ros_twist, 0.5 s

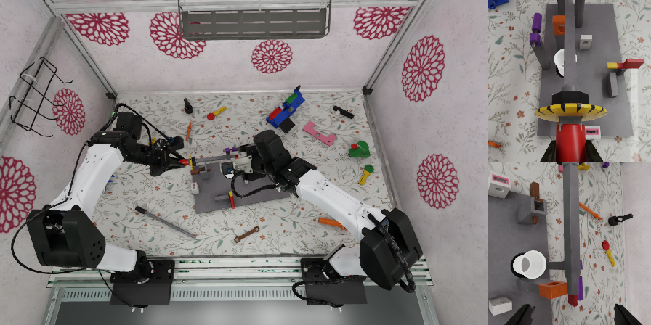R 318 -11 194, 47 63 -62, 77 6 64, 58. L 312 175 184, 13 -69 -72, -98 -18 -1, 21. Camera -42 -35 905, 44 1 -90, -1 -100 -2

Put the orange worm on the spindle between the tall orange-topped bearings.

right_twist: {linear: {x: -0.002, y: -0.108, z: -0.023}, angular: {x: -0.22, y: 0.15, z: -0.20}}
right_gripper: {position: 0.046}
left_twist: {linear: {x: -0.002, y: 0.000, z: 0.000}, angular: {x: 0.00, y: 0.01, z: 0.00}}
left_gripper: {position: 0.000}
